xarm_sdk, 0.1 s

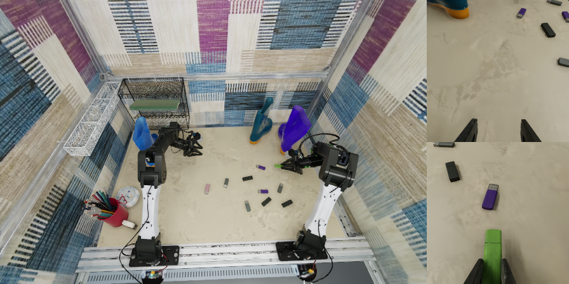R 399 -338 40, 18 82 -54, 98 -22 -1, 17. L 491 118 86, 0 -84 -54, -100 -1 1, 41. Camera -120 53 896, 64 -1 -77, -3 -100 -1
right.set_servo_cartesian([398.9, -337.7, 39.6, -178.6, -57.2, 76.0])
right.set_gripper_position(159)
left.set_servo_cartesian([490.8, 118.4, 85.6, 178.5, -57.0, -88.4])
left.set_gripper_position(373)

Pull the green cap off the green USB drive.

right.set_servo_cartesian([386.9, -310.9, 71.6, -178.5, -56.9, 76.6])
right.set_gripper_position(20)
left.set_servo_cartesian([490.8, 118.4, 85.7, 178.5, -57.0, -88.4])
left.set_gripper_position(366)
